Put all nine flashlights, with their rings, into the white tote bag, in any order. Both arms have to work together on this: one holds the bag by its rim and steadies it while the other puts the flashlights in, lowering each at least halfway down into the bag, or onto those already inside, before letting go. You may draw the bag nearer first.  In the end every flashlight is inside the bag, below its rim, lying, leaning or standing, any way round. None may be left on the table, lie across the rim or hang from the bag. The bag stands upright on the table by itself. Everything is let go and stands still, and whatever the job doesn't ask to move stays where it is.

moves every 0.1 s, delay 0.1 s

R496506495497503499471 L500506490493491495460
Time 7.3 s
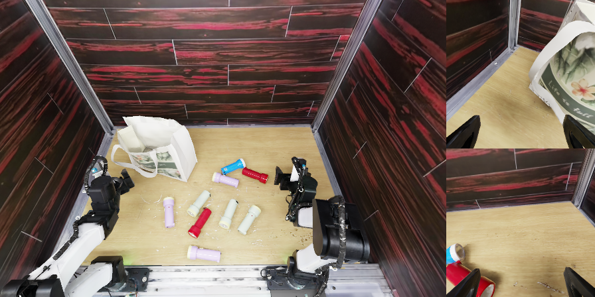C551 R567689379495525597600509503090 L393677362465536587590488541089

R492513490493506498471 L500512480486483491460
R477523478485508496484 L509493469484474486465
R466529469479510494500 L514474460484468483486
R455524462474510493500 L522454460485466480493
R452522458470512493500 L523448460484465478500
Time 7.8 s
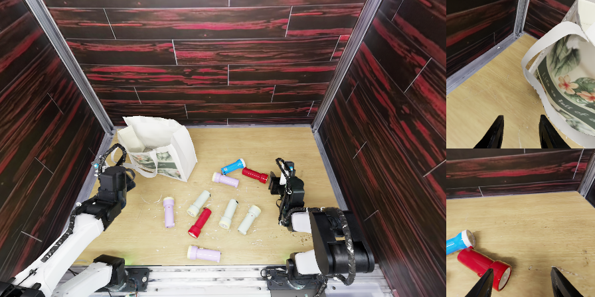C551 R554693374497536593600504502061 L402671359461551577580478555037

R449513461471511494500 L522455475482466477500
R448505466475510495500 L522463487481468477500
R448505466476508495500 L515476504481471479500
R447507465475506494500 L512488514482475480500
R445509465475505493500 L506499516485481484500
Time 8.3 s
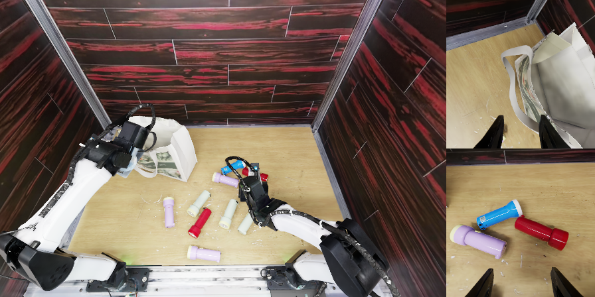C551 R523692362495560580600502504061 L417648364462573556548463580037

R444508465475504493500 L500504517488484488500
R444507464476503493500 L495506511491489493500
R445507464476502492500 L492504509494493496500
R445507463476500492500 L492505501495496499500
R444508461475499492500 L494503497495498500500
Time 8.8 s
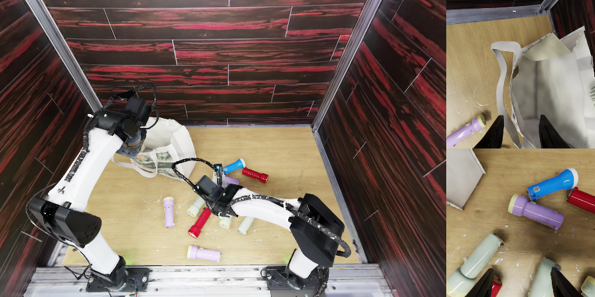C551 R492692352495579561600499509061 L418647374465582545529464589037

R444508460475498491500 L496503495495499501500
R444507460475497490500 L496503495496499502500
R449507463478497490500 L495504495496499502500
R455508466479496490500 L495504495496499502500
R466508472483497491500 L495504496496499502500
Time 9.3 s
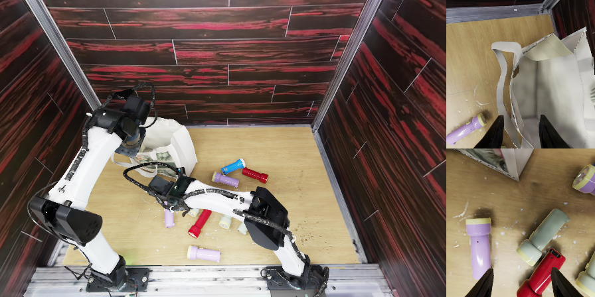C551 R460692342494591540599500517061 L418647374466583544528465589037

R473508477485497492500 L496503498497499502500
R482508484490498494500 L498501499
R487508490493499496500
R498508492495500495500 L499497500
R504507492496500495500 L499497501
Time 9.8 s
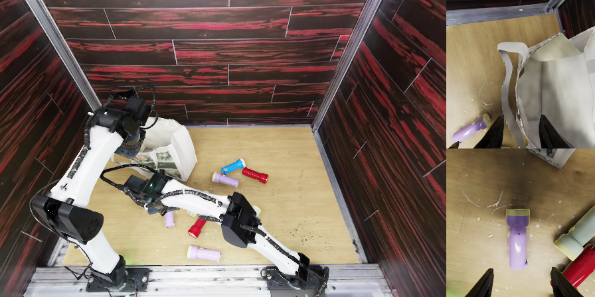C551 R445693338491595530598503521061 L417648373464584540528469591037

R508507492497500494500 L499498501
R508506493497500495500
R507506494498501495500
R506506494498501496500
R505505495498500496500
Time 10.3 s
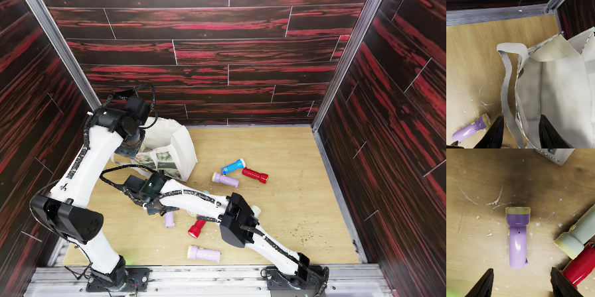C551 R445694338493596528598501520061 L417648373464584540528468591037

R503504496
R502503498
hold
hold
hold
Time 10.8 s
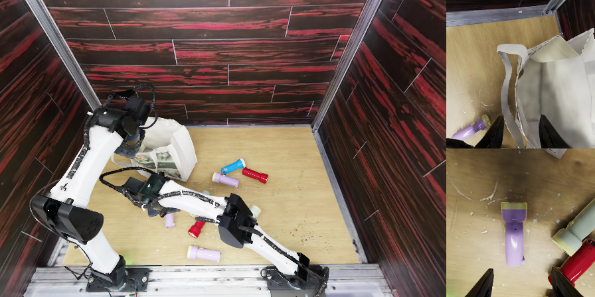C551 R446695336496596527598499520061 L417648373464584541528468591037

hold
R492506502501501502500 L500510503496501499500
R485512503502502503500 L500519505491502499500
R481525507502502504500 L496528511492502499500
R480534511502501504500 L494534516493503499500
R486537513502501504500 L494531512496503498500
R492538514 L495527509497503498500
R496535514501501501500 L498521505497503498500
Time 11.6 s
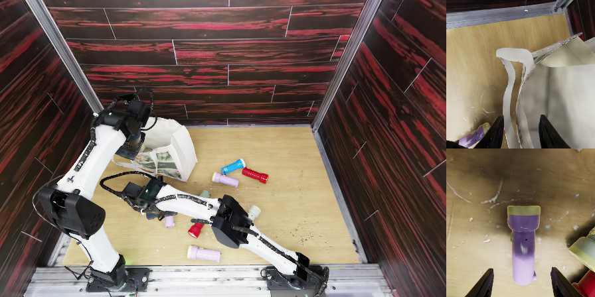C551 R442705337495596527598499520061 L413657377462586534527475593037

R495530514 L500514502497502498500
R496525515 L502508500498502497500
R500523513501500500500 L503505499498502497500
R501518510 L503505499498502497500
R502515508500500499500 L504504499498502498500
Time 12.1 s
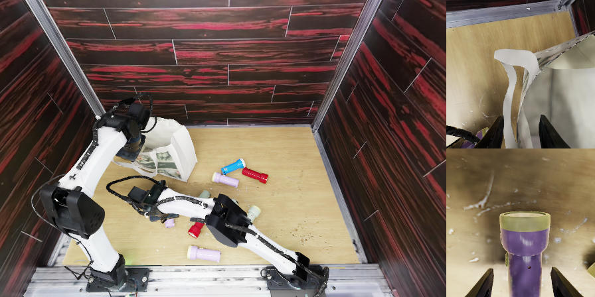C551 R442715339496596527598499518061 L411661378462586533527476593037

R502510507 L503504498498502498500
R502508507 L504504498498502498500
R502506507 L503504498498502498500
R501505507 L502502499
R501504507 L501501499
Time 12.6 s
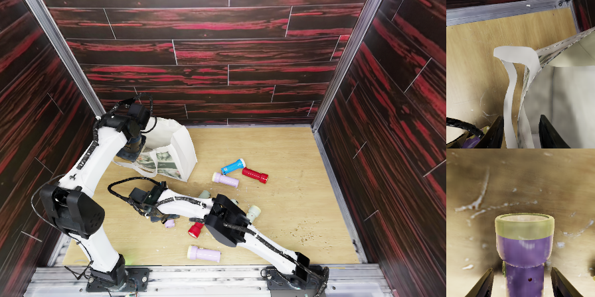C551 R442717339497596527598498518061 L412662377463587533528477593037

R501504506
R501504506
R501503503
R501503501
R501502499
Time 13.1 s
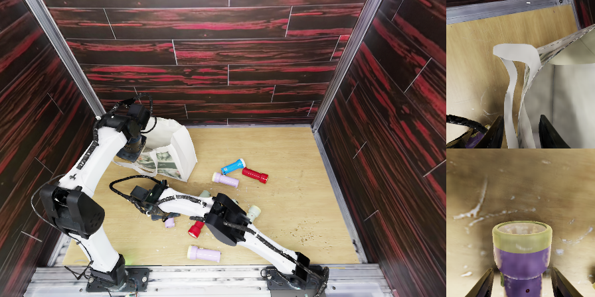C551 R442718341496596527598499518061 L412662377464588532528477593037

hold
hold
hold
R500500499500500500460 L500499500500500500464
R500500499500500500460 L500499500500500500464
R500500499500500500460 L500499500500500500485
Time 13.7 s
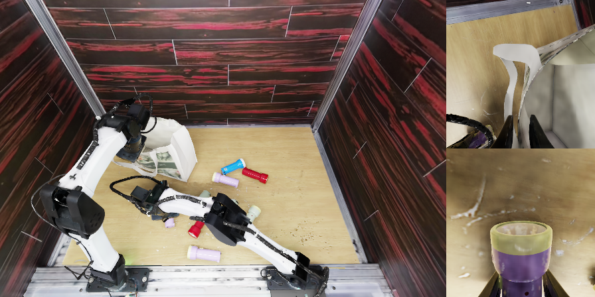C551 R442719341496596527598499518043 L412662377464588532528477593016

R500500500500500500467
R500500500500500500466
R500500500500500500466
R499490499501499501490
R498480499502499503490
R494459499506498509490
R490437500509496515490
R486410499514494523490
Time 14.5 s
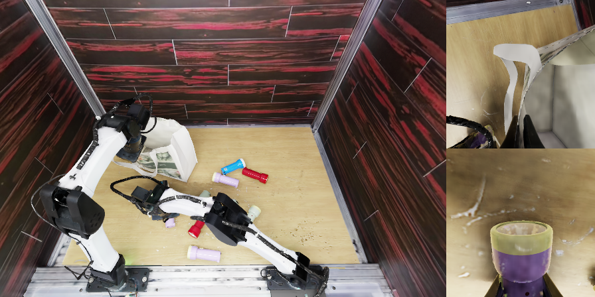C551 R443718341496596527598499519035 L412662377464588532528477593004

R478386500519492532490
R476374500522491536490
R477374501524491536490
R477382505524491534490 L497496500501510500497
R480390506523492531490 L494494500500519500497
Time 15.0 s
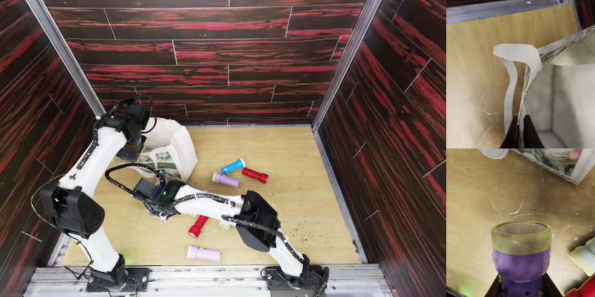C551 R441686338466585540593523530035 L412662377464588532529478593004

R479392508522493529490 L486491492501530500497
R480390509522494530490 L481487485501538500497
R482392507521495529490 L479490476502542500497
R484392506520496530490 L481493474503545499497
R488400504518498528490 L489499470503545499497
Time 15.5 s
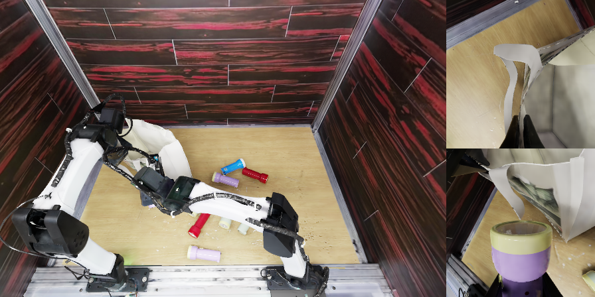C551 R436661340443565550582538544035 L402660369476589539556480580004

R491407502516498526490 L495500468503544498497
R495420501512499522490 L506501462504540498497
R499430499510500519490 L514503455503536497497
R500438499508500516490 L521504458503528497497
R501442499507500515490 L523505463503521497497
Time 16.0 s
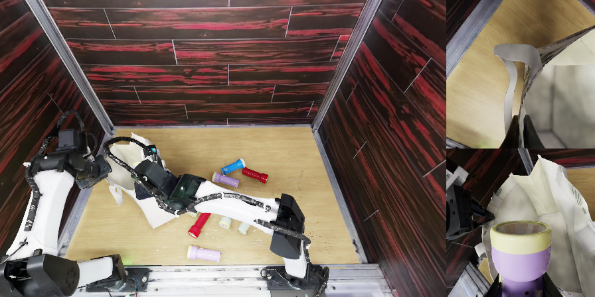C551 R433649341434553553575543550035 L396660353492589545582480554004

R501445500507501514490 L525508472503515497497
R502452502506501513490 L525511477502512496497
R503454506506503512490 L523513481500511496497
R504456511506504512490 L523515484497511496497
R505458513507505511490 L520515487495511496497
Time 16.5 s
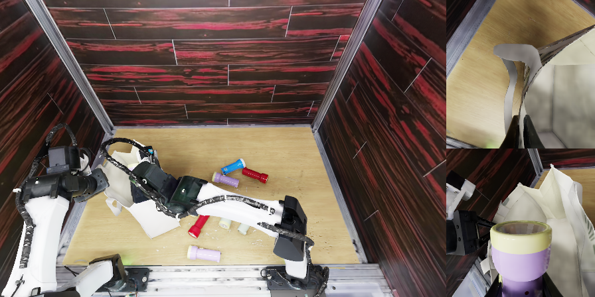C551 R432644336430551550571546553035 L399660343496585552587477544004

R505462513506505511490 L518514488494511497497
R503471506504502508490 L515513490495509497497
R498486493501498504490 L509508497498506498497
R495499488499496500490 L507506500500504498497
R494508488498496498490 L507505500500504499497
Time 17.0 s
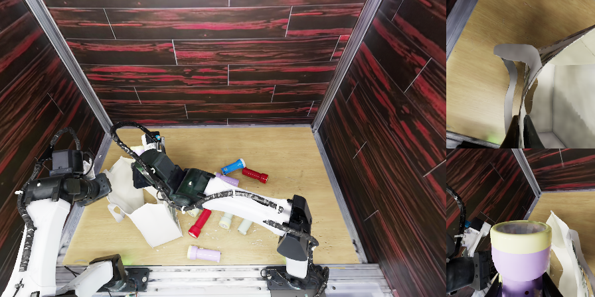C551 R434632344429538560570550551035 L402662339501588548589477540004

R495511490498496497490 L506505500500503499497
R497511493498497497490 L504505501
R499511497498498497490 L502505501
R499511498498499497490 L500504501
R500510499499499497490 L500503500
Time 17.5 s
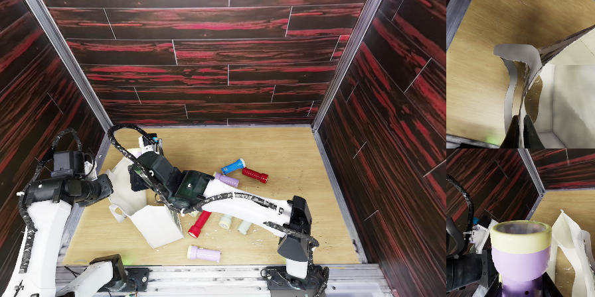C551 R433631341428538557568551553035 L404663339503587549590476537004

R500509500 L500502500
R500508500
R500507500
R500507501
R500505501
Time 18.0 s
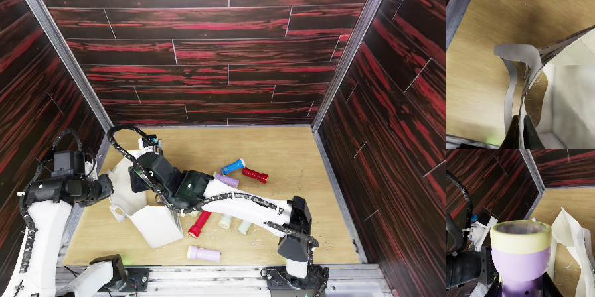C551 R433633341428540557569550553035 L404663339503587549590476537004

R500503501
hold
hold
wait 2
R492513496494497494490
R486526492489494487490
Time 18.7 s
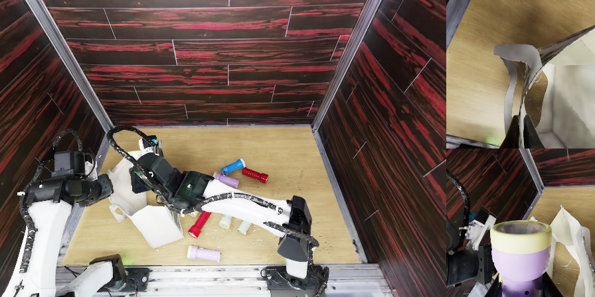C551 R433634341428540556569549553035 L404663339503587549590476536004

R477540494483492482490
R474553497478492479490
R483564502479496479490
R495570505481501478490
R507572503483502478490
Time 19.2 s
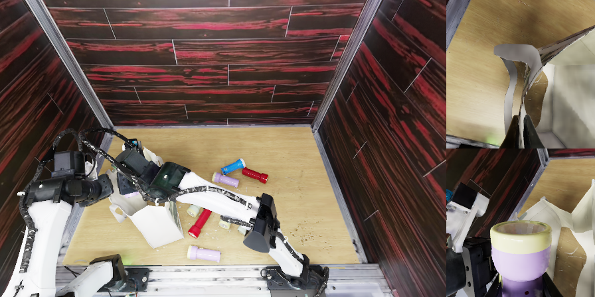C551 R422648340433562541573545552035 L404663339503587549590476536004

R507565501485501481490
R508561498486499483490
R507558497488498484490
R508557497489497485490
R509557496490496485490
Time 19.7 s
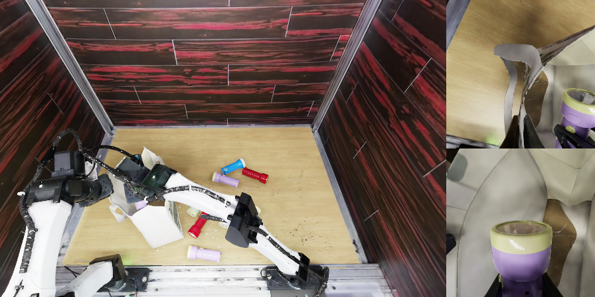C551 R423673340450581529582534547035 L404663339503587549590476536004

R510553496491495486490
R510551497492495486490
R509544497493496488490
R509537498495496490490
R508525499496498492490
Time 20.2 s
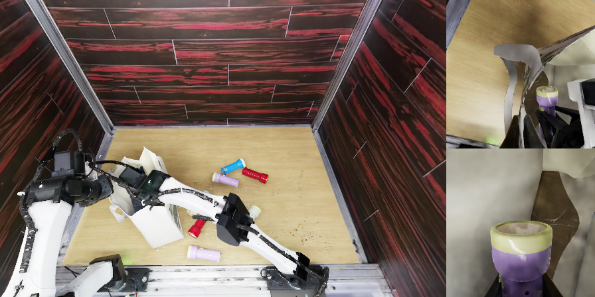C551 R424691339461590520584526548035 L404663339503587549590476537004

R507517500497499494490
R506514501497500495490
R507512501498500496490
R506508501498500497490
R506507502498501497490
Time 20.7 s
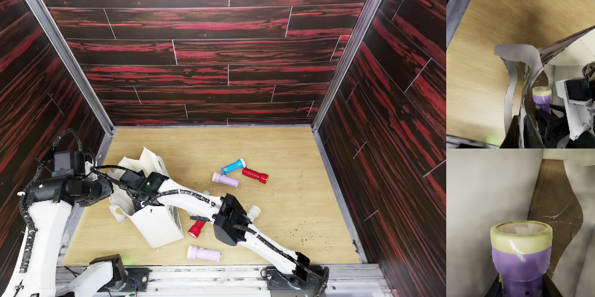C551 R425696338465592516583523550035 L404663339503587549590476537004

R505505502
R505504502
R505504502
R503504501
R502504499
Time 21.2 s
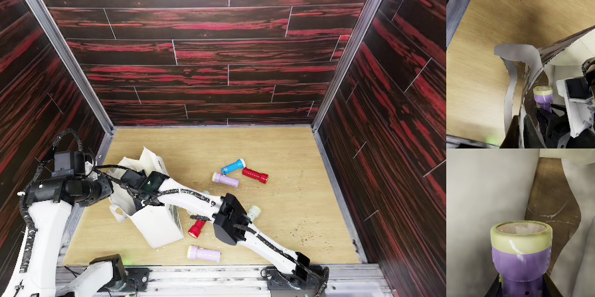C551 R426697338466593516584522549035 L404663339503587549590476537004

R501503499
hold
hold
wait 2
R499499499500500501515
R499499500500500501515
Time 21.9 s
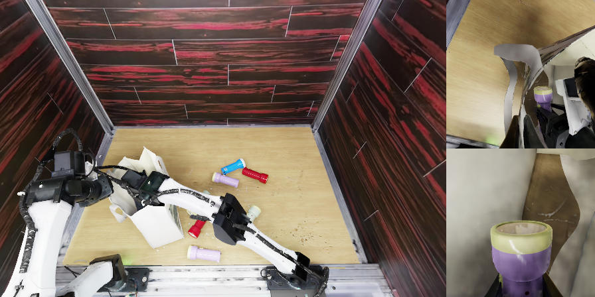C551 R427698338467593515584522549035 L404663339503587549590476537004

R499499499500500501514
hold
hold
hold
R498485503502502503500
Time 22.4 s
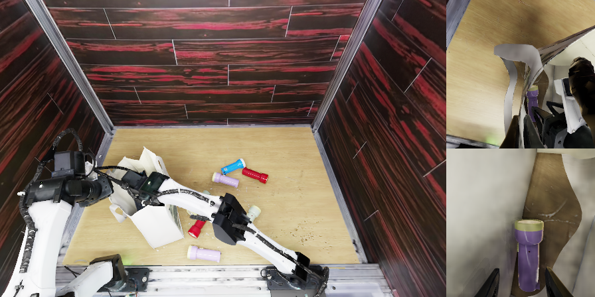C551 R426699338467593515584522549048 L404663339503587549590476537004

R495472506504505507500
R492454509507507512500
R489437512510508516500
R489421514513509519500
R488414515514508521500
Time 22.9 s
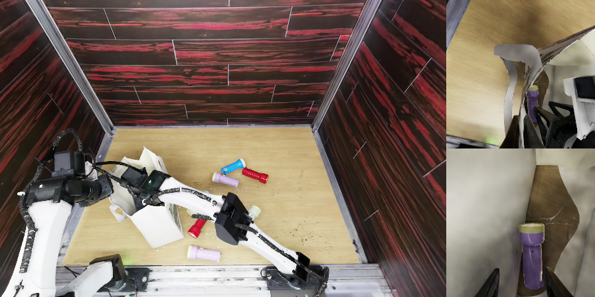C551 R425692340461590520585526545048 L404663339503587549590476537004

R492416511514507520500
R496418506514506519500
R509419503513506514500
R522421502511507510500
R537424505509510508500
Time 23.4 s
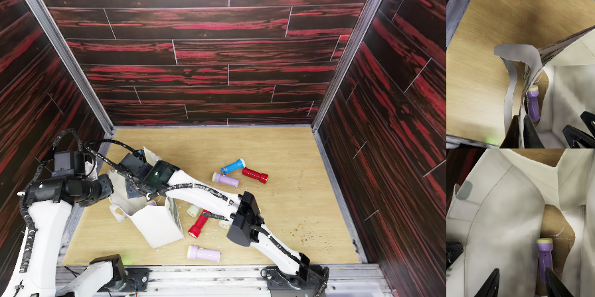C551 R424664343446577534582538543048 L404663339503587549590476537004

R549426508507513507500
R566439511502518506500
R577454514498523504500
R582491517489528500500
R579517517483531497500
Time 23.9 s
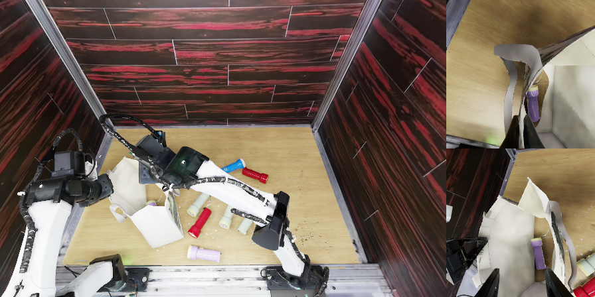C551 R444641345446571546584544531048 L404663339503587549590476537004

R567550514476530493500
R556568511472529491500
R544578507470526489512
R537581503469524489512
R528582501469522488506
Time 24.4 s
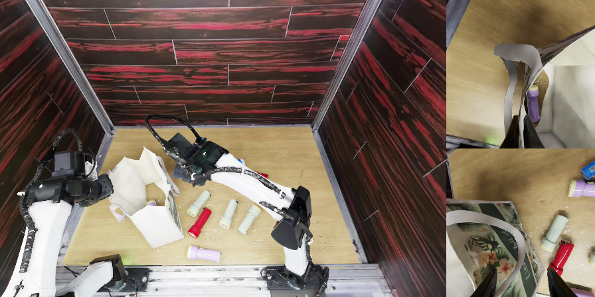C551 R469661351470588537591538485057 L404663339503587549590476537004

R525590499467521485500
R519585498469519483500
R516576497472516483500
R509557498480511486500
R503541500488507490500
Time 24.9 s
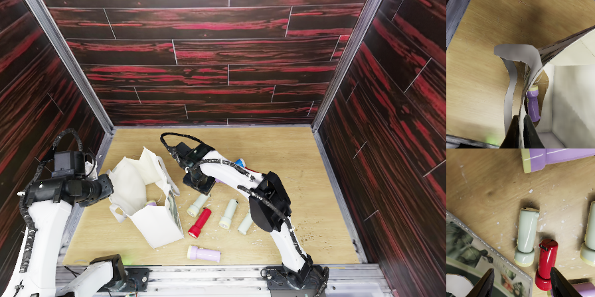C551 R476693354493599508588510454060 L404663339503587549590476537004

R504526499493504493500
R505518497495502495500
R506511497497501496500
R506508497497501496500
R506508498497501496500
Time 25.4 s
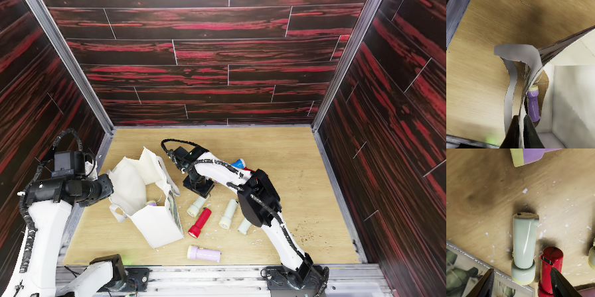C551 R475701355497600502586504450060 L404663339503587549590476537004

R507508497497501496500
R507508497497501496500
R507508497497500496500
R507508497497500496500
R506506497497500496500
R505503498498500497500
R503499499
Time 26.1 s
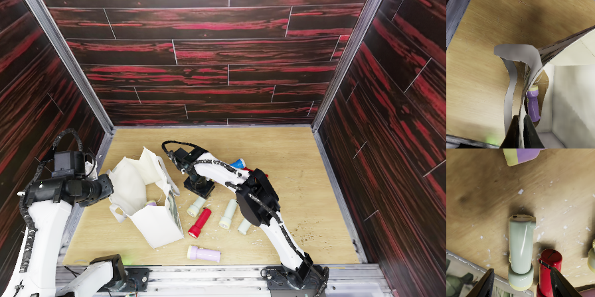C551 R476704354500600500586500449060 L404663339503587549590476537004

R500496500
R499496501
R499496502
R499497502
R499498501
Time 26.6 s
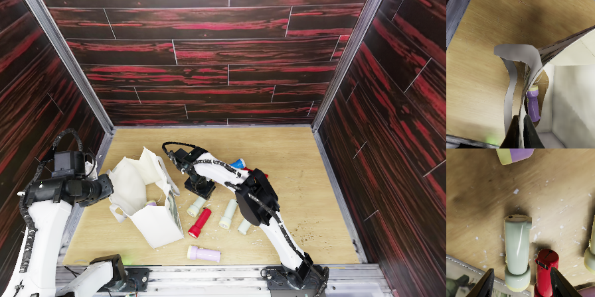C551 R477704353501600499586498449060 L404663339503587549590476537004

R499498501
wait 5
R495509504502501502500
R490519507504502503500
R491530506503502503500
R494539503
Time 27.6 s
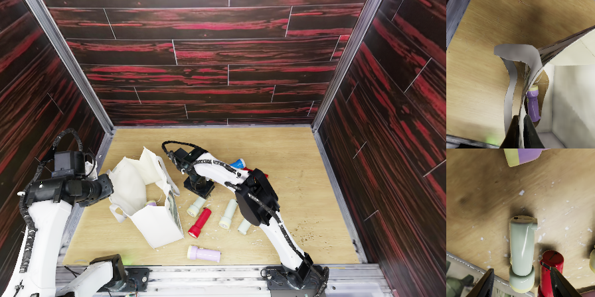C551 R476704355499600501586501449060 L404663339503587549590476537004

R498539501500501500500
R499537499
R501530498499501499500
R502524497499501498500
R501517498
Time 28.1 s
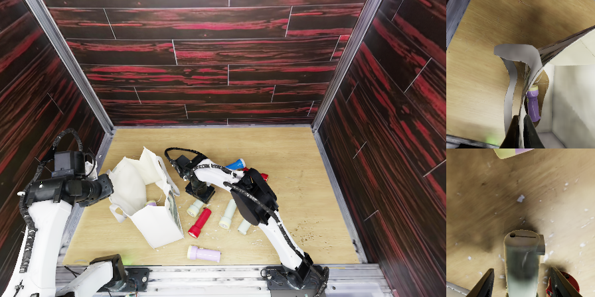C551 R476715355499600501585501448060 L404663339503587549590476537004

R501514498
R502513498
R502512497
R502512497
R502512497
R502511497
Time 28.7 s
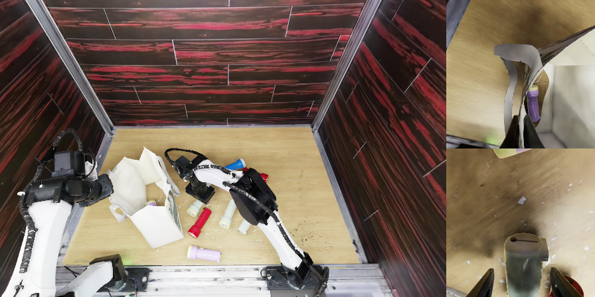C551 R476716355500600501585501447060 L404663339503587549590476537004

R501508498
R500503499
hold
hold
hold
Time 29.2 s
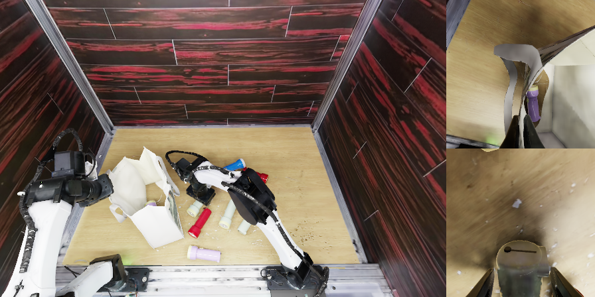C551 R476719354501600500585499447060 L404663339503587549590476537004

hold
R500499499500499500460
R500499499500499500460
R500499499500499500460
R500499499500499500466
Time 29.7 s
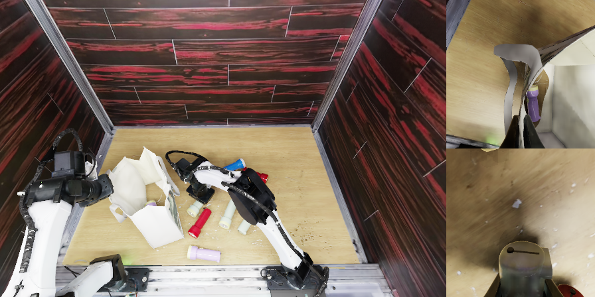C551 R476719354501600500585499447035 L404663339503587549590476537004

R500499499500499500466
R500499499500500500466
R504488496498499499490
R507477493497497497490
R508454494499493500490
R506431499501490504490
R507409506508483514490
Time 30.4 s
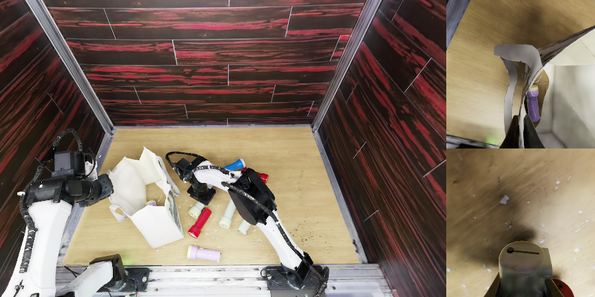C551 R479717352505600497586495449035 L404663339503587549590476537004

R509392510513477521490
R513387506518473524490
R517392502520471524490
R506403495521473520490
R493408493522475518490
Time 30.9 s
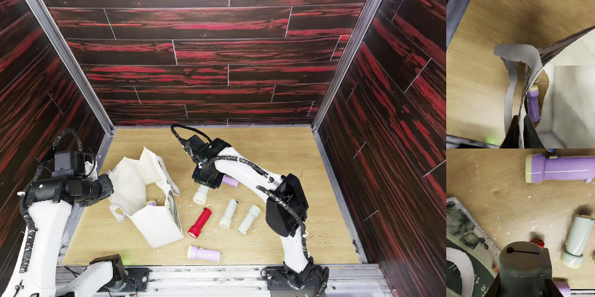C551 R483679354481597515594522475035 L404663339503587549590476537004

R475411493524479516490
R462407492526480517490
R448404490529482519490
R442404491532485520490
R432410494534487522490
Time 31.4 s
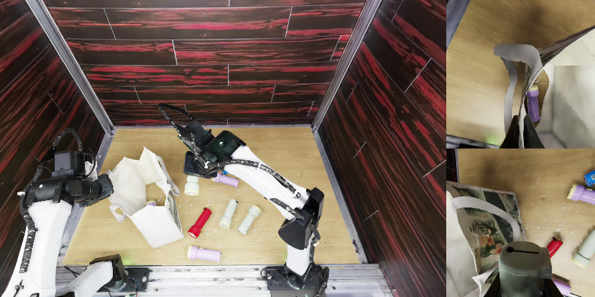C551 R471649349458585532591541509035 L404663339503587549590476537004

R420417498535488524490
R411437499533488525490
R407449498532488525490
R421481500525489518490
R434505504519489511490
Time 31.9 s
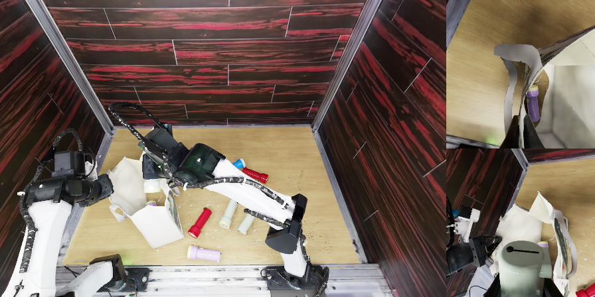C551 R441630341435560546576550542035 L404663339503587549590476537004

R458533512508493498490
R473549516499495489490
R481549516495496487490
R487543513493496488490
R492538508492496491490
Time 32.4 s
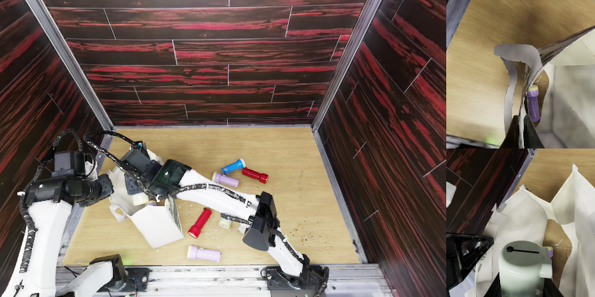C551 R427651342439567542577539550035 L404663339503587549590476537004

R493536504491496492490
R494538500491495492490
R494539499491495493490
R497541498491495492490
R497540497491496493490
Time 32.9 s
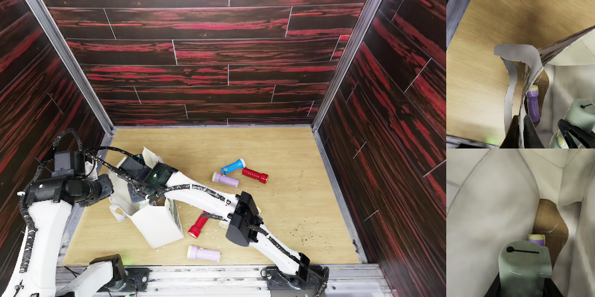C551 R426675342454583530583528549035 L404663339503587549590476537004

R497536497492496494490
R497533497493497495490
R496523498494497498490
R495516499495497500490
R494507500497498502490
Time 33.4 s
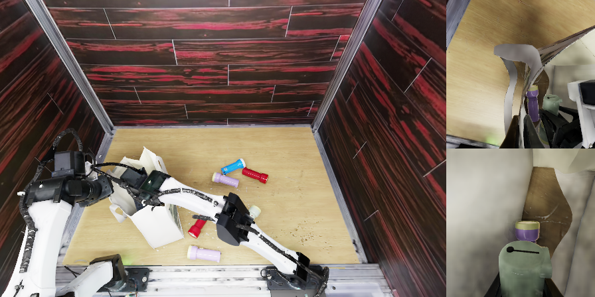C551 R427693339466592520585520549035 L404663339503587549590476537004

R493504501498498502490
R493502502499499503490
R494501503499499503490
R494497504499499504490
R493495504499499504490
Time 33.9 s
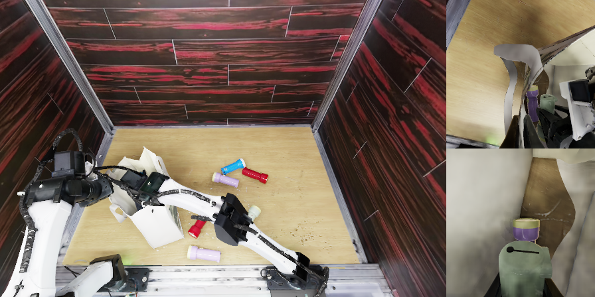C551 R428696338468593519585519549035 L404663339503587549590476537004

R493495504499499504490
R493495504499499504490
R494495503499499504490
R495495503500499503490
R496495504
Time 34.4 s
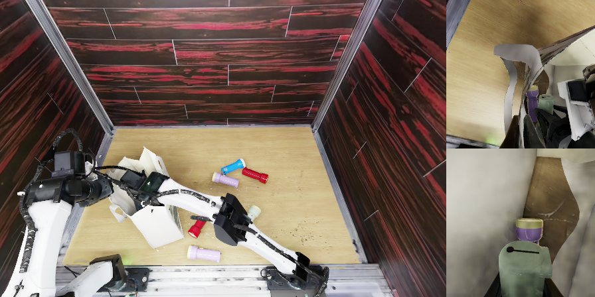C551 R427696338467593517584521550035 L404663339503587549590476537004

R497496504
R499498503
hold
hold
hold
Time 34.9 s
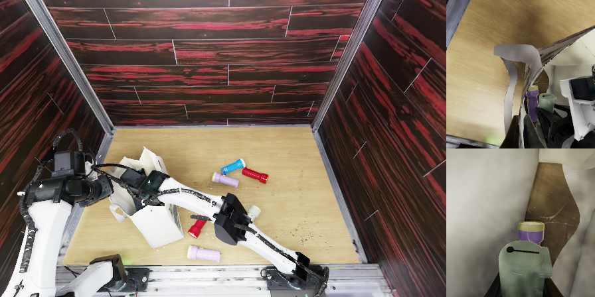C551 R426695339465592517584522550035 L404663339503587549590476537004

hold
R500501500500500500515
R500501500500500500515
R500501500500500500513
hold
R501502499
R502502499
